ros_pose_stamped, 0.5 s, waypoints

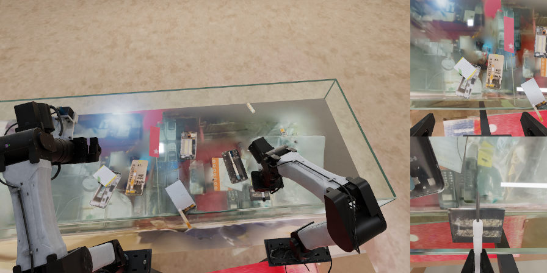R 210 -214 54, 0 1 -100, -3 -100 -1, 7. L 267 346 310, 45 0 -89, 1 -100 1, 95. Camera -99 7 923, 54 -3 -84, -7 -100 -2
right_pose: {position: {x: 0.2105, y: -0.2142, z: 0.0541}, orientation: {x: -1.000, y: 0.013, z: -0.001, w: 0.004}}
right_gripper: {position: 0.0074}
left_pose: {position: {x: 0.2672, y: 0.3458, z: 0.3098}, orientation: {x: 0.973, y: 0.007, z: 0.232, w: 0.004}}
left_gripper: {position: 0.0946}

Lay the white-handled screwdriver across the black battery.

right_pose: {position: {x: 0.2107, y: -0.2119, z: 0.0148}, orientation: {x: -1.000, y: 0.017, z: -0.003, w: 0.003}}
right_gripper: {position: 0.0019}
left_pose: {position: {x: 0.2671, y: 0.3458, z: 0.3097}, orientation: {x: 0.973, y: 0.007, z: 0.232, w: 0.004}}
